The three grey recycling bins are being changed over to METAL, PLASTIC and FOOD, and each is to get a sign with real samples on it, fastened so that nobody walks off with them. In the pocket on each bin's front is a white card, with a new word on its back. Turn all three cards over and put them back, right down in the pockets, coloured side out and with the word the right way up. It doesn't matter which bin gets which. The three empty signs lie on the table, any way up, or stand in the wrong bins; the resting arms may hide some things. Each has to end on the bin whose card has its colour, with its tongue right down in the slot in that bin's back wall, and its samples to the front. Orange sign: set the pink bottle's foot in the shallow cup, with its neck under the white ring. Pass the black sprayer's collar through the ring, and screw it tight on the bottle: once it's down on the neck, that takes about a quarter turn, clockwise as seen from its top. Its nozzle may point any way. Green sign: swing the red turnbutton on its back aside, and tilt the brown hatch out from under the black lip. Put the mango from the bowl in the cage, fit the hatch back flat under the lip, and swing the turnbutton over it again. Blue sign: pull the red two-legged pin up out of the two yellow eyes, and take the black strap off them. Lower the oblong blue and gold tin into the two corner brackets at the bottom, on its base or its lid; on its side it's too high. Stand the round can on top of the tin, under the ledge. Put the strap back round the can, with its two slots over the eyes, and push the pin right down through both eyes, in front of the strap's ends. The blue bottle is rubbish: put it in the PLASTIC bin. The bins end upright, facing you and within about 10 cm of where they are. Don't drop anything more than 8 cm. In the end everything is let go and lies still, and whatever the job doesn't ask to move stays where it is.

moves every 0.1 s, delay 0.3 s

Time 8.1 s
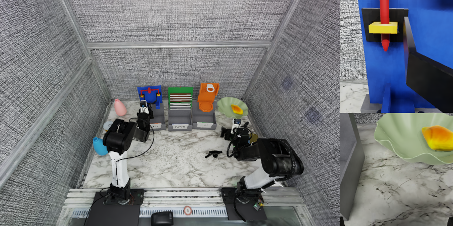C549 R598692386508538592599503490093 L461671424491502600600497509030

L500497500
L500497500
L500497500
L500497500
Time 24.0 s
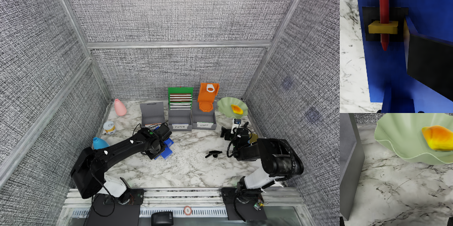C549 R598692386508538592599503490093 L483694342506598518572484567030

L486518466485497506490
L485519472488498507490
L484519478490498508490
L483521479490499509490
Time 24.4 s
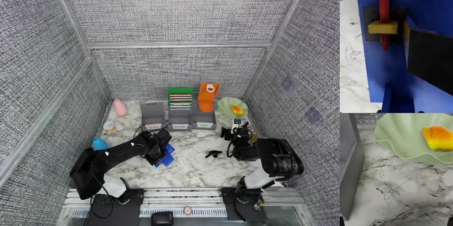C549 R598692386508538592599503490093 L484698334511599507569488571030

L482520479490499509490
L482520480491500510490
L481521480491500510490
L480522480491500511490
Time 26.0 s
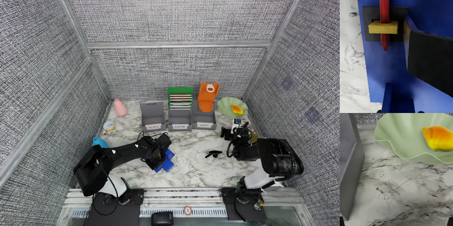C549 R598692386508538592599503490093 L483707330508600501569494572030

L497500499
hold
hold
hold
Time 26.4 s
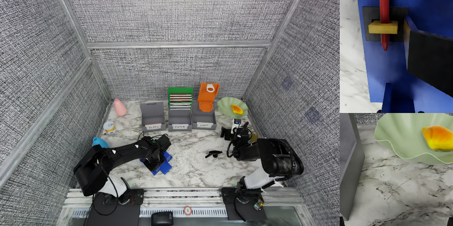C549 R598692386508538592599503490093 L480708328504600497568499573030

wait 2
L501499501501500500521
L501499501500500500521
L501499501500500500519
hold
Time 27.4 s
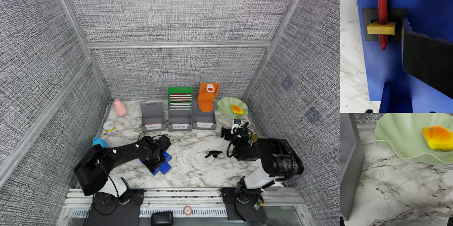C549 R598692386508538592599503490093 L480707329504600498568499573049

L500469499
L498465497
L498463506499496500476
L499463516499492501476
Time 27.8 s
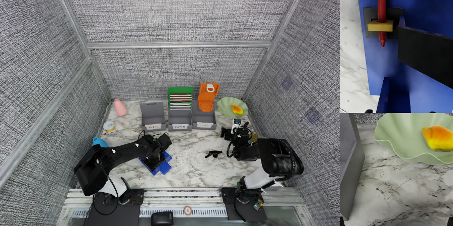C549 R598692386508538592599503490093 L481701330504600499568498573049

L502463531498487501487
L503466539498483502500
L500475540497482502500
L498482537497482502500
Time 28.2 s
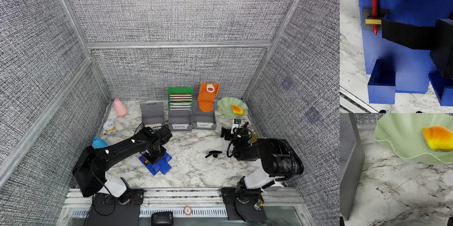C549 R598692386508538592599503490093 L483690336506600501564496577026

L494488530497484502500
L493493531497484502500
L492496534498484502500
L492498536498484501500
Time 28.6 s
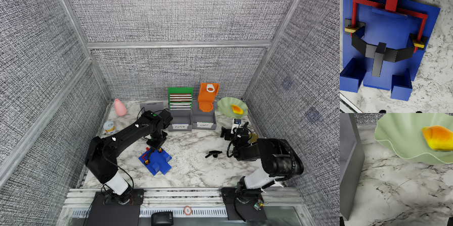C549 R598692386508538592599503490093 L484682352505600501547497588026

L492499539499484501500
L492499539499484501500
L492499539499484501500
L490502539499483501500
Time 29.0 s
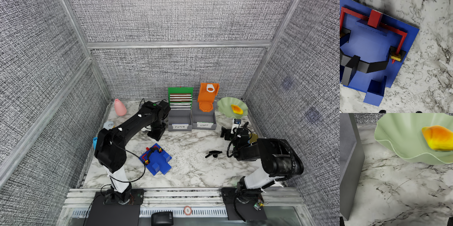C549 R598692386508538592599503490093 L482681365504600501532497595026

L487505538498483502500
L487507534498484502500
L484512533498484502500
L482516531498485501500
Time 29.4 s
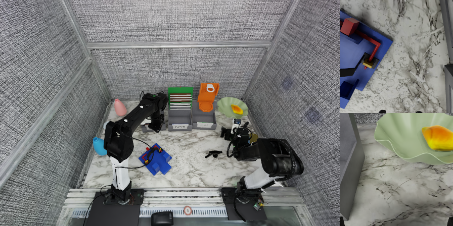C549 R598692386508538592599503490093 L481680377504600503518497598026

L482517529498486501500
L486513520498490501500
L489512516499491501500
L490511513499493501500
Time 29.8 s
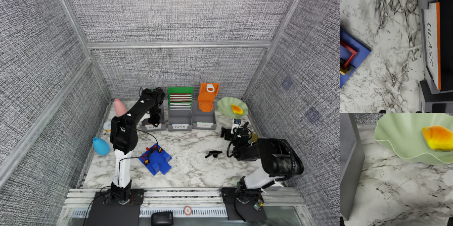C549 R598692386508538592599503490093 L476684388503600503502497600026

L489512514499493501500
L489513513499493501500
L490512511499494501500
L492509510500495500500
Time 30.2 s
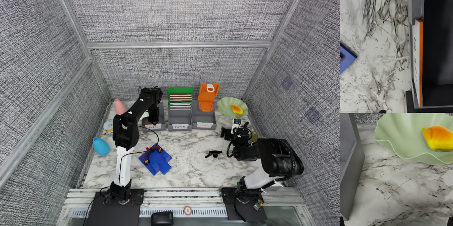C549 R598692386508538592599503490093 L473687393502600502494498600026

L493508510500496500500
L493508510500496500500
L493509511500496500500
L494509509500496500500
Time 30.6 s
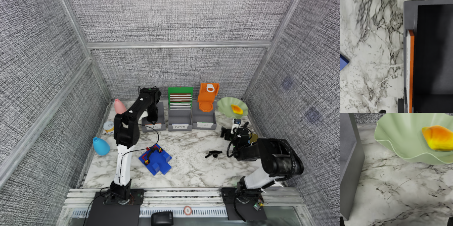C549 R598692386508538592599503490093 L471689395502600502491499600026

L495507507500497500500
L496505505
L497504505
L497504504
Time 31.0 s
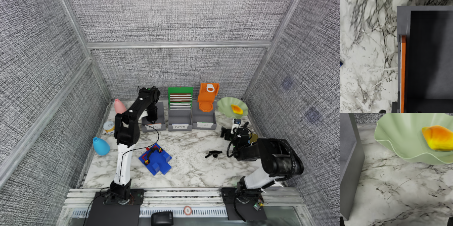C549 R598692386508538592599503490093 L470691396502600502488499599026

L497504504
L497504504
L498503503
L499502502
L500500501
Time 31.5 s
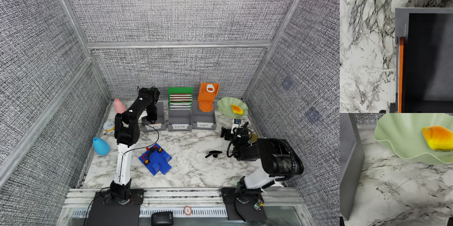C549 R598692386508538592599503490093 L469692397502600502487499599026

hold
hold
hold
L501506499
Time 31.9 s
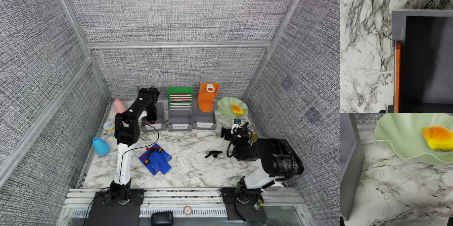C549 R598692386508538592599503490093 L469692398502600502487498599026

L501511498
L501516497
L501513496
L502508498
L502506499
L502507497
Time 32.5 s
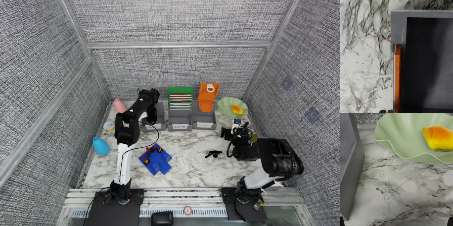C549 R598692386508538592599503490093 L469696398501600501486499599026

L502508496
L502508496
L502506496
L502503496
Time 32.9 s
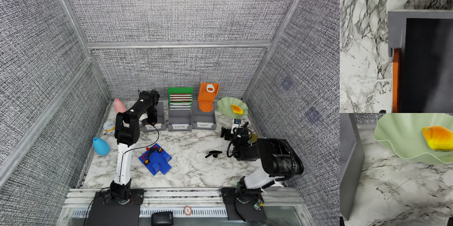C549 R598692386508538592599503490093 L469699398502600502486499599026

L502499497
L502498496
L502498495
L502498495
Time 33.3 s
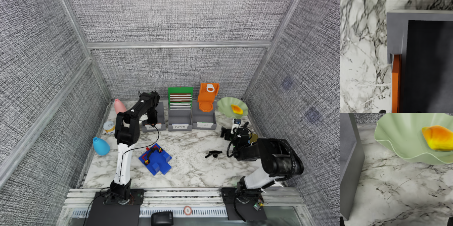C549 R598692386508538592599503490093 L469701398502600502486498599026

L501497496
L501494498
L501494499
L501494499
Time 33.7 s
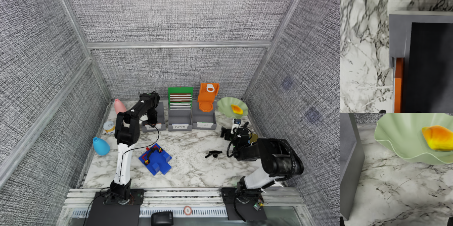C549 R598692386508538592599503490093 L469702397501600501486500599026

L501495500
L501497500
hold
hold
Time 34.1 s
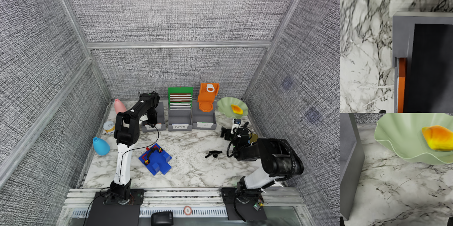C549 R598692386508538592599503490093 L469700397502600502486499599026

L501500500500500500474
L500500500500500500474
L500500500500500500491
hold
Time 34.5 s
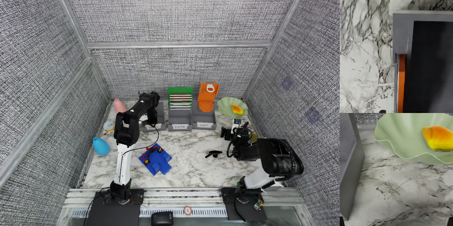C549 R598692386508538592599503490093 L469700397502600502486498599006

hold
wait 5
R496494498501494496460 L500490500
R493488495503488492460 L500480500
R490483493504482488460 L500474500
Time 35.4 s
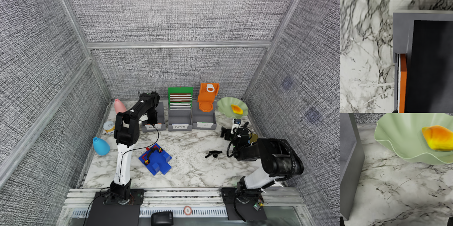C549 R598692386507538592600503491085 L469700397502600502486498599003

R487481491504479486470 L500472500
R483483490504477484479 L500474499
R481485489503476484494 L500474499
R480488488502475484500 L500477496
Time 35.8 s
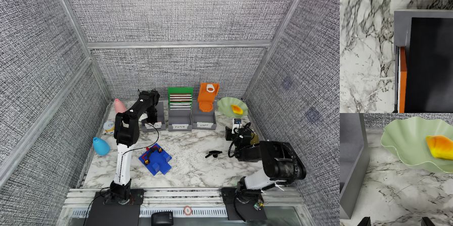C549 R597686385498533594600493504029 L469693397502600502486498599003

R480489488501475484500 L501480494
R480489488501475484500 L500489491
R480487489502475484500 L500492493
R481483490503475484500 L501487487
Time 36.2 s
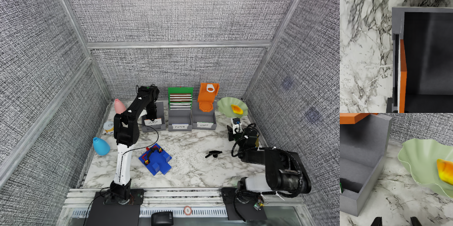C549 R593681381483531594594478524026 L470687397502600503486497599003

R481482491503474484500 L503480480
R482484491503476486500 L518480480503504497498
R482488490502478488500 L532483484506507494498
R484491489501481490500 L540491491507509492498
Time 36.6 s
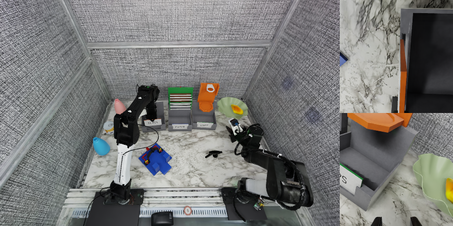C549 R589677379470531590584465540026 L470685394502600502486498599003

R485491490501482490500 L546497498508509490498
R487488491501483490500 L548498503508509489498
R487488491502483491500 L550497504509509488498
R490492492501487493500 L538495505508507490498
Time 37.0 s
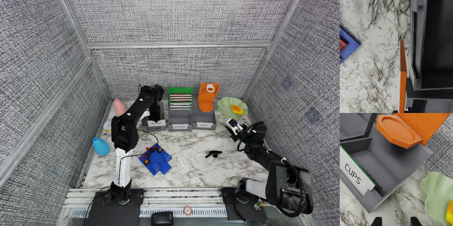C549 R586674376457533584571454554026 L480680389506599508495492600003

R490493491501487494500 L538494503508507489498
R490491491501486493500 L540493504509508488498
R490487491502485492500 L548492503510510487498
R491488492501487494500 L540493504508508489498
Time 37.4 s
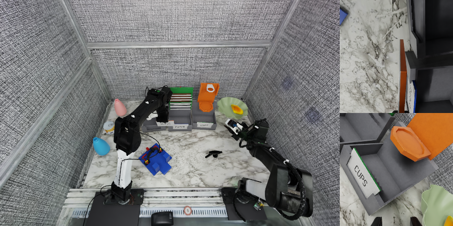C549 R583671375449535579558447562026 L494680389516598515504484599003

R490491490501487494500 L542492504508509489498
R489492489500486494500 L543492504509509489498
R489489489501485493500 L548492504510510488498
R491491491500488495500 L540493503508509489498
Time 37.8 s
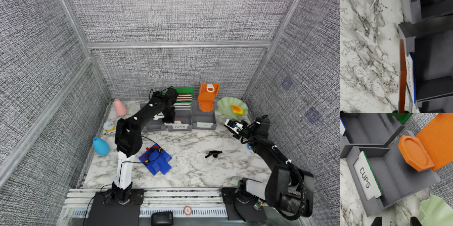C549 R582668374444537574548441565026 L505679389524595519510478597003

R493497491499491498500 L542492503508509488498
R495503492497494501500 L544492504509510488498
R496503494497496502500 L550491504510511487498
R497500496497497502500 L542493504509510489498
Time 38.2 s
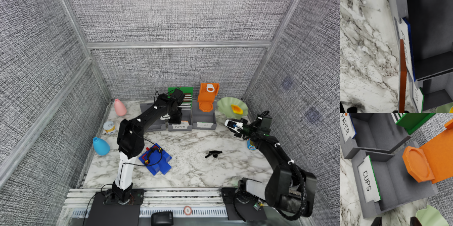C549 R581665372440540569536436568026 L518677388533591524516469594003

R497499497498498502500 L544494504509511489498
R498498498 L545496505509511489498
R498498498 L552497505510512488498
R499498499 L544501505508511491498
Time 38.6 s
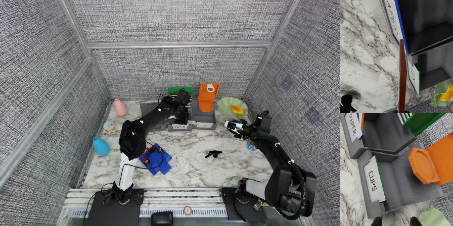C549 R580666371438540567535437570026 L529674388544585528521460589003

L547503505508512490498
L549502507509512490498
L554498508510512488498
L548496508510511489498
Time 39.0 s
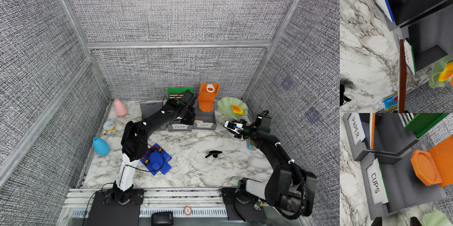C549 R580666371437540566535438571026 L541673387552580529525453584003

L544495507509511489498
L538496508508510490498
L536496509508509491498
L534498507507508492498
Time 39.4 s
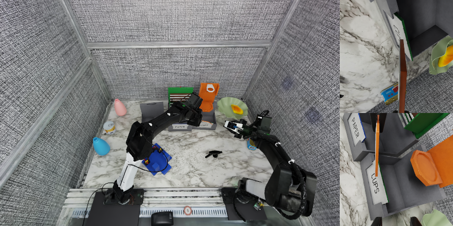C549 R580665371437540566535438571026 L551673386559575530528446580003

L531499505507508493498
L528499505506507493498
L525499506506507494498
L524499507505506494498
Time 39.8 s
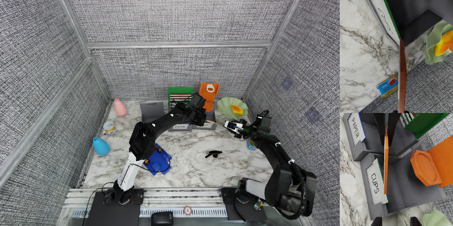C549 R580665371437540566535438571026 L558671387564571530529441575003

L524499506505506494498
L524500505505506494498
L521501504505506495498
L518501505504506495498
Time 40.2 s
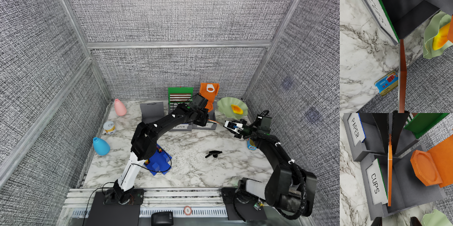C549 R580665371437540566535438571026 L561670387566569530529439574003

L516501506504505495498
L515501507503504496498
L514502507503504496498
L514503506503504496498
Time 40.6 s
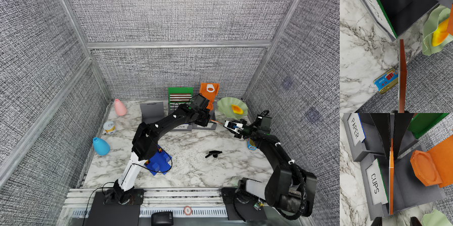C549 R580665371437540566535438571026 L563670387568567530530438572003

L510504504502503497498
L506502503502502498498
L504499502
L502497501
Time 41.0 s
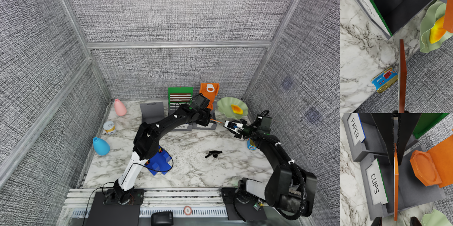C549 R580665371437540566535438570026 L566671388570565529530436571003

hold
hold
hold
hold
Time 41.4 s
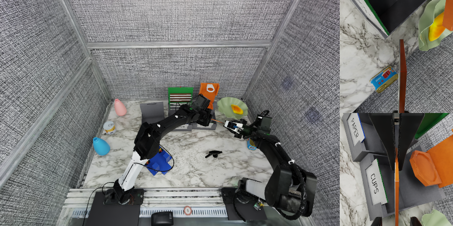C549 R580665371437540566535438570026 L567671388571564530530434569003

R495503504
R491504508500499500500
R490506510
R492508508
R495509508
R495509508499501501500
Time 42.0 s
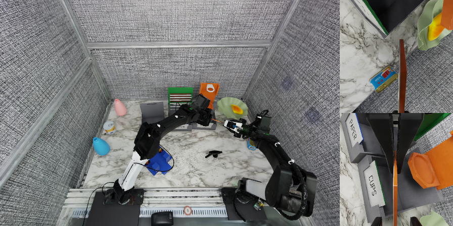C549 R578665372436539566534437570026 L567670389571564530530434569003

R494511508
R494512508
R493513506
R495514505
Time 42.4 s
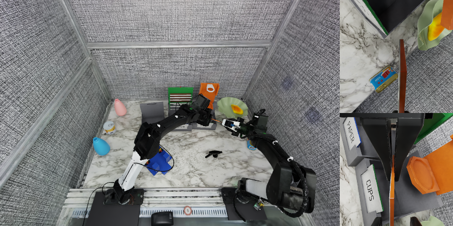C549 R576664375436538567534436569026 L567670389571564530530434569003

R497514502497500500500
R499514501497500500500
R499513500497500500500
R499513499497500500500
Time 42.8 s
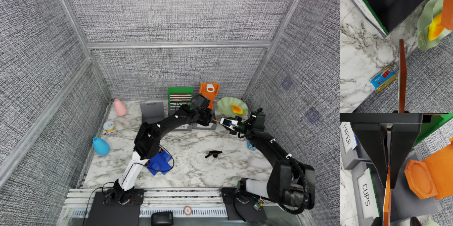C549 R575665376436537567534436568026 L567670389571564530530434569003

R499513499496500500500
R499512498497500500500
R499507499
R499504499
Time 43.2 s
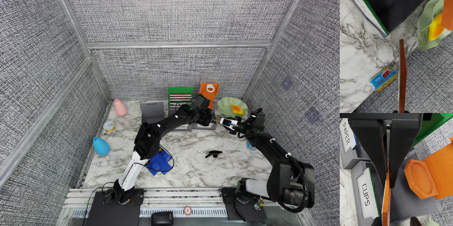C549 R575666377436538567534437569026 L567671388571564530530435569003

hold
hold
R500500500500500500475
R500500500500500500475
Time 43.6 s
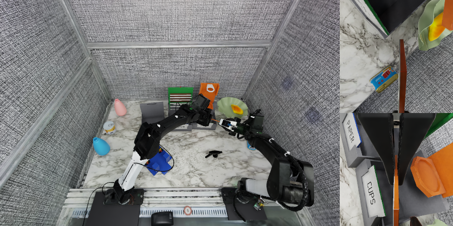C549 R574668376436539566534438570026 L567671388571564530530435569003

R500500500500500500490
hold
hold
hold
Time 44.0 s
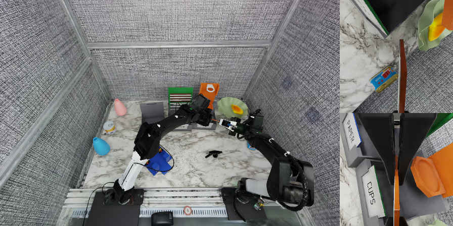C549 R574668376436539566534437570004 L567671388571564530530435569003

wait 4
L500500500500500500540
L500500500500500500540
L500500500500500500540
L500500500500500500533
L500500500500500500525
L500500500500500500510
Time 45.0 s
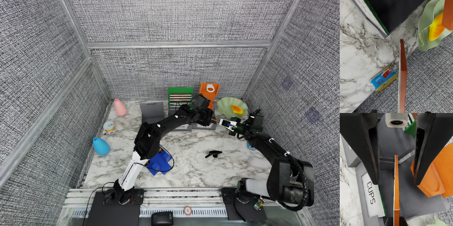C549 R574668376436539566534437570004 L567671388571564530530435569048

hold
hold
hold
R499499500485508515497
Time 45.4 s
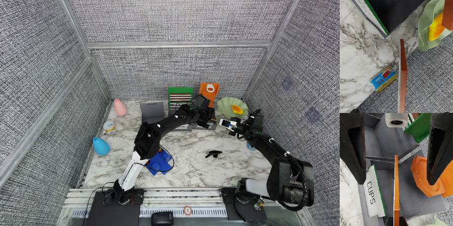C549 R574668376436539566534437570004 L567671388571564530530435569074

R500499500471516530497
R500499500459523543497
R500499500452526549497
R500500500449528552497
R500499500448529554497
R500499500447529555497
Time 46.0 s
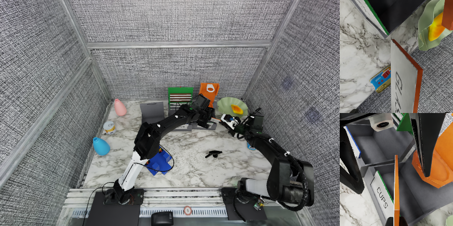C549 R574667377435539566562476575004 L567671388571564530530435569074

R500499500447529555497
R500500500447529555497
R500499500447529555497
R500499500447529555497
